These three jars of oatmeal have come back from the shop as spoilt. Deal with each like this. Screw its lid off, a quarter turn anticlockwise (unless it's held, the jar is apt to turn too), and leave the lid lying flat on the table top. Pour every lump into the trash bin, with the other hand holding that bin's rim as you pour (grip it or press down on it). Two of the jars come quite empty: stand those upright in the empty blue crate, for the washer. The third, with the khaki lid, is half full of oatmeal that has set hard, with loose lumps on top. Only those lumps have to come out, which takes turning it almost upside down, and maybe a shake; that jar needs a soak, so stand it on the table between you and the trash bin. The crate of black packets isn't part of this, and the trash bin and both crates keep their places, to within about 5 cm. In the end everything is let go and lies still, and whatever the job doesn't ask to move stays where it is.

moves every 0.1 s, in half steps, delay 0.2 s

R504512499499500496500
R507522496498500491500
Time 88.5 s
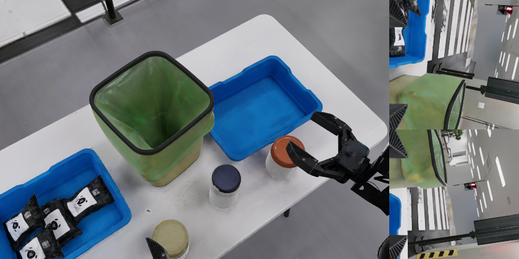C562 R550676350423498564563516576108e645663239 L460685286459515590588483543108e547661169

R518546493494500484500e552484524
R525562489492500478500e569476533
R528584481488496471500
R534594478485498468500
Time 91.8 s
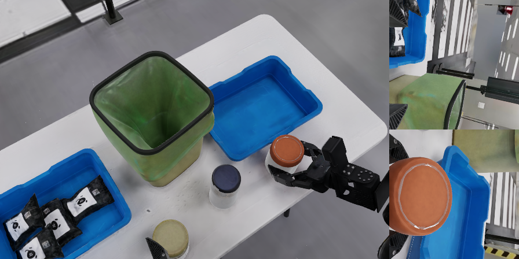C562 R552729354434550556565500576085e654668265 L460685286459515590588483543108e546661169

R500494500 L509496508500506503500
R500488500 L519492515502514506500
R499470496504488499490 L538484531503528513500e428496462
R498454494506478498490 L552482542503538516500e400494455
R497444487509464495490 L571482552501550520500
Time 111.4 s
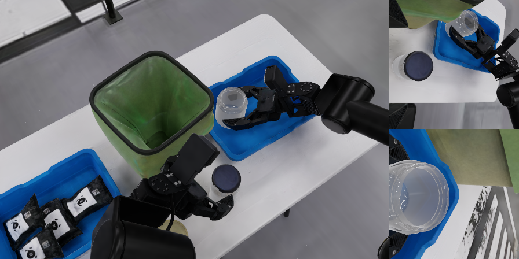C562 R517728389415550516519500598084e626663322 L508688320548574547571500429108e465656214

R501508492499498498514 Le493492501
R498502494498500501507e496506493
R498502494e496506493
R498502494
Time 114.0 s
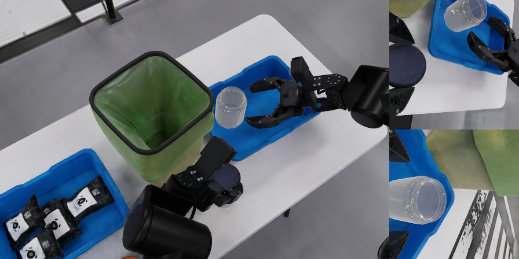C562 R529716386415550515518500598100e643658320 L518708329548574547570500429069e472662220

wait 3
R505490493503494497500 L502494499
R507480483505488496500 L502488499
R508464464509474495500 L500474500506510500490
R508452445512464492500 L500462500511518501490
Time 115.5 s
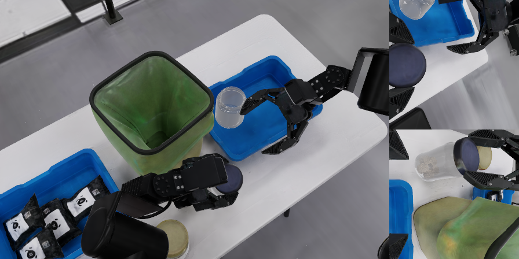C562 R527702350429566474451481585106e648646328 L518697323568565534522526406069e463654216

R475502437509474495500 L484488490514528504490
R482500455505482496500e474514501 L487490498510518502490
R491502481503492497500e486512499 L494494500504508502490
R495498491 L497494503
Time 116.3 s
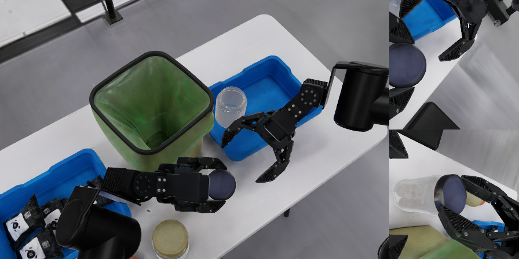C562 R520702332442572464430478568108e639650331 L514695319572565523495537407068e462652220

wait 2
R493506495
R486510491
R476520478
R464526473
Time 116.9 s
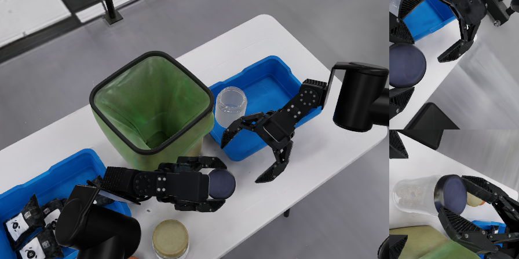C562 R520703331442573464430478568108e638651330 L514695319572565523495538407068e462652220

R460528469
R460528469
R472522477498500501460
R480514483498498501460
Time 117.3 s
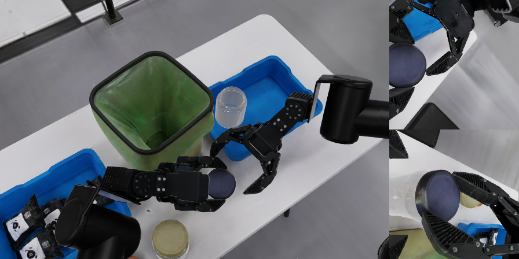C562 R513708326442573464430478568108e633654329 L514695319572565523495538407068e462652220

R490508495500500500460
R495502497500500500460
R498500501500500500460
R498500501500500500460
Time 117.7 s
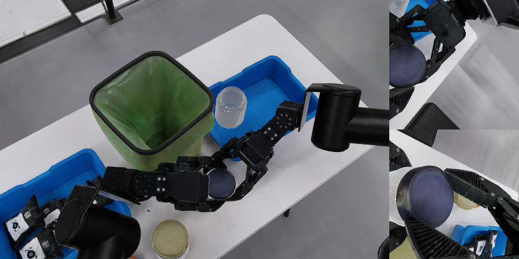C562 R509711323442572463430478568071e629657328 L514695319572565523495538407068e462652220

R498500501500500500460
R498500501500500500460
hold
R498500501500506503490 L501500502500492497490
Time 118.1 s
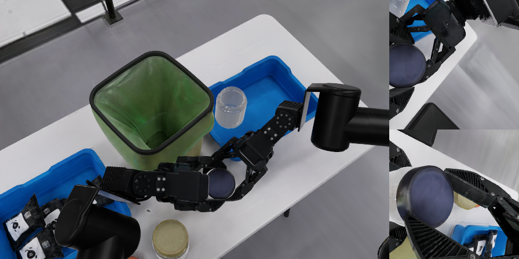C562 R509711323442572463430478568071e629657328 L514695319572565523496538407068e462652220

R498500504502514506490 L501500502499486493490
R498500504502528511490 L503500500497474487490
R497498505503538516490 L504498502497464484490
R498498501502540517490 L506500498496460483490
R500498500502542517490 L506500498496458480490
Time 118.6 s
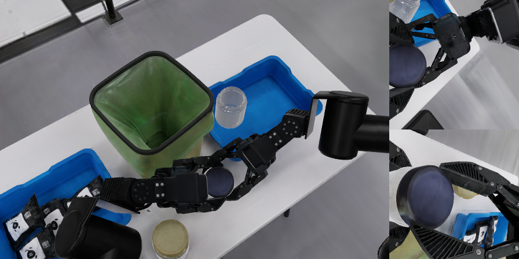C562 R508710325432569474443473577071e634659324 L513694321572561534512537408068e462652214

R501498502502544517490 L505500496496458480490
R500498500502544517490 L505500496496458483490
R501498502502542517490 L505500496496458483490
R503498500502538517490 L506502495496460483490
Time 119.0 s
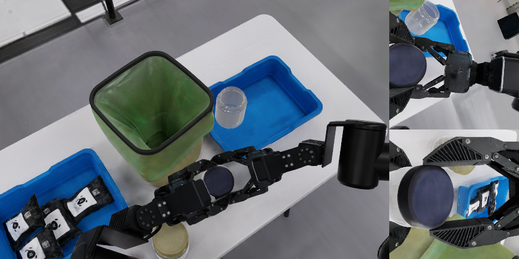C562 R507710327419559501475465590071e641664313 L513694322565553555546530417068e463652202

R500494494501526513490 L503506495497472487490
R499496493499518508490 L502506493498484491490e517512477
R497496497500508506490 L500496494497492497490e511506485
R499500498 L501490492
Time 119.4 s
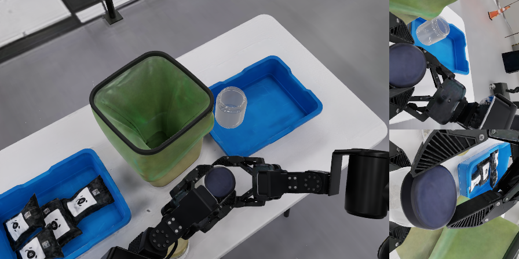C562 R508710328417551521499462592071e643669302 L513694322555548568567523430068e465652194

R498502504 L499476490
R498504501 L500472484
R498504501 L497478487
R498502501e499504490 L496486490
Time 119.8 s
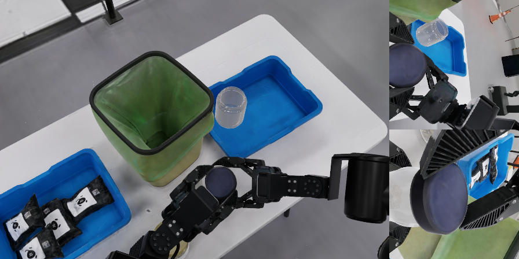C562 R508711328417550524504462592071e643670299 L513690320554547570570521432068e466652191

L495496494
R497494500 L496504495
R497492500 L497508497
R496492498 L499506498
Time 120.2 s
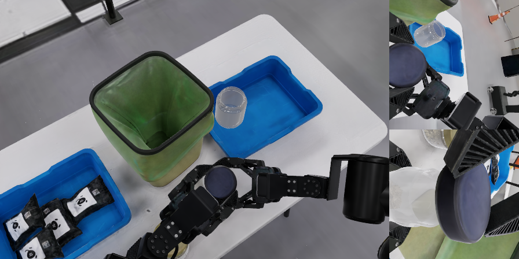C562 R508713329417550524503462593071e643670298 L513686319554547570570522432068e465650190

R497494500 L499506498
R497496500 L499506498
L499504498
L499504498
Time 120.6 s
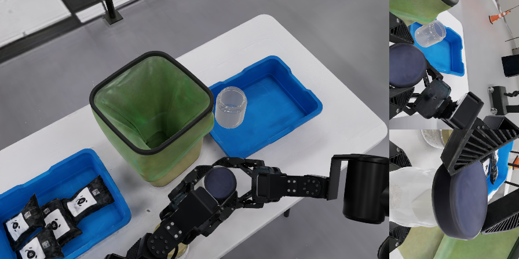C562 R507712329416550524504462592071e643670298 L513686318554547570570522432068e465649190

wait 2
R508490509
R513480518500502500490
R525462541500504500490
R535448552500504500490
R545428573503506500490 L508512503
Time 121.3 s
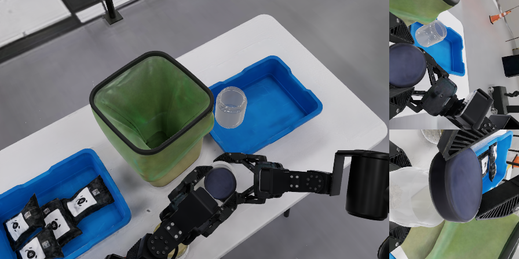C562 R509708331416549524504463593071e645669299 L513686318554548570570521432068e465650190

R548418577501506502490 L517522507
R545406583503508503490 L533546511493502498490
R538400578502508506490 L541564517489504496490
R537404579503508503490 L556576525486506496490
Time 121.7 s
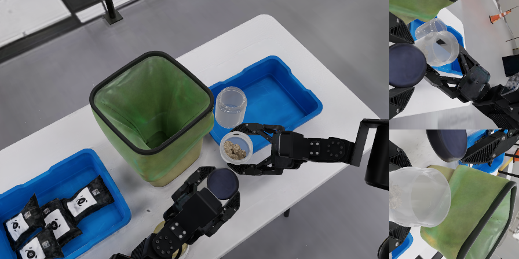C562 R518694345417549527508463592071e650664304 L515690319553548569570521432069e466652191

R533400580504508502490 L559590528482506500490
R519390576504508505490 L563594530477506504490
R510388573504508505490 L559594531473506505490
R490388562504506505490 L554590532473508508490
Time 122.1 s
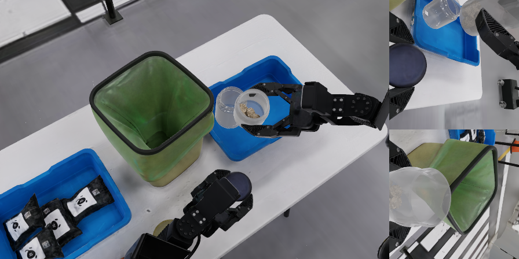C562 R525675360418548531513463592071e651660310 L525708324555557561568512428068e472661202

R473390558504506505490 L544590533474506510490
R446404544502504506490 L535576525481504509490e540520571
R428418536502502506490 L527568519485504507490
R405444524502498506490 L518550508490502504490
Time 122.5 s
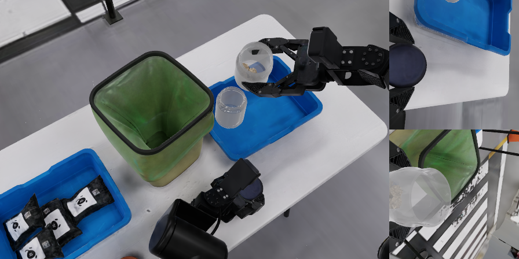C562 R522653372418545536518462591071e640657322 L534727330553571547565502424068e479667220

R392462522504496505490 L508532506
R383492514501492504490 L503518503
R380506517501490504490 L504510502
R383524514500486503490 L504502502
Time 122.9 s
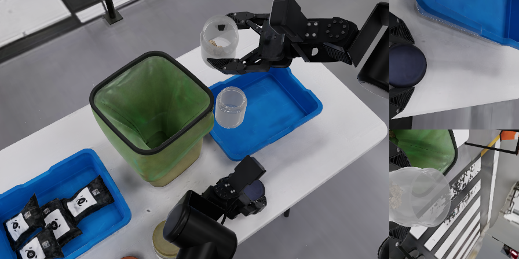C562 R505644377416542535519461590071e623654332 L537737331552575542564499423068e483669226

R384528510501482504490 L506500500
R402530506501480502490 L504498502
R418528503500480500490 L504498502
R444516503501486502490 L504498502502500499519
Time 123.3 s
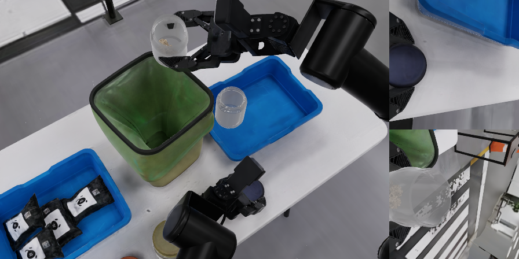C562 R477646378410537524508461592071e607651335 L537738331551575542564499423068e484669226

R465510499500492503490 L504498502502500499519
R484506500 L503500500500500500516
R496502501 L501498502500500500506
hold
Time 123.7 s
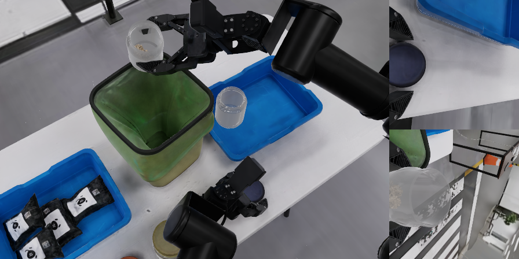C562 R467649378408536516501461592071e600648336 L537738331552574542564499423080e484669226

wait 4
L499490498
L497480497
L492454494503500497500
L486432491505502496500
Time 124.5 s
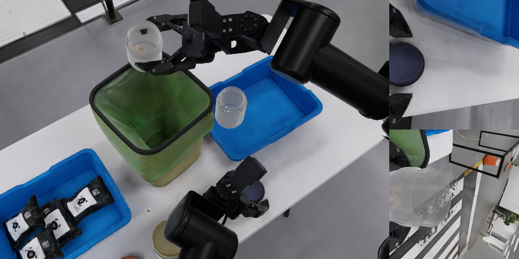C562 R466649378408535515500461592071e599648335 L538737331552574542564499423086e483669225

L481406487506502492500
L480386486511502488500
L474374488514500485490
L474374483512500484490
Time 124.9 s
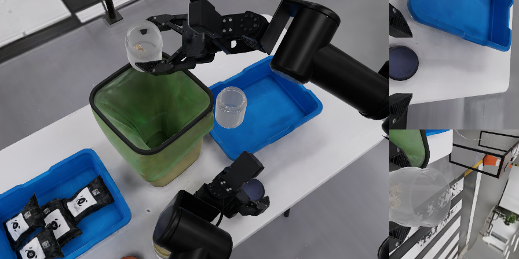C562 R466649378408535515500461592071e599648336 L535721329556570544563499422086e478667221

L465372488515498484477
L460374490515496484482
L448378495514496485472
L441382499514494485479e492492475
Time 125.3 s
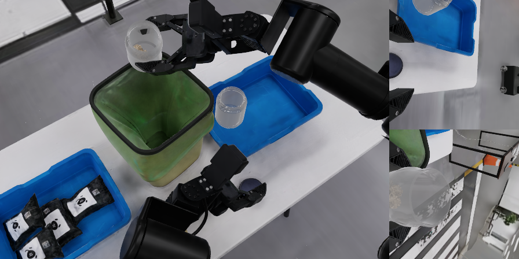C562 R466649378408535515500461592071e599648336 L530694327563558551563499422069e472663214

L423392506514490485471e496494480
L417400511514488485479
L398416520512486490474
L388428523511484491483
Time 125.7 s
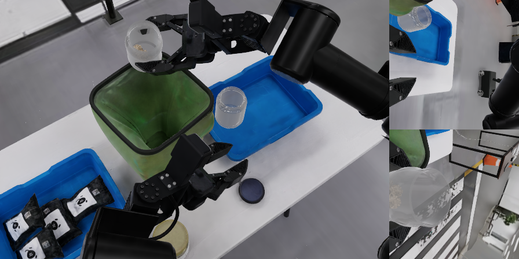C562 R466649378408535515500461592071e599648336 L519672326567547558566499425041e470660209

L379446531509480492485
L376462534509478492491
L374490535508474493495
L377510535506472495500
